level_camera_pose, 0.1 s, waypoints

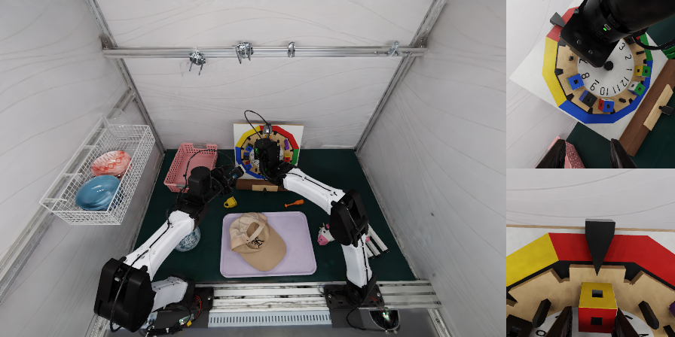R 60 597 648, 5 21 98, 100 -3 -5, 35. L -75 607 497, 52 24 82, 55 65 -53, 36. Camera 881, 0 77 64, 100 0 0
R515649412505521598600497495035 L481652374552524582555565447036

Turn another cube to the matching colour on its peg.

R519646399505520598600498495035 L481651374551524582555565447035
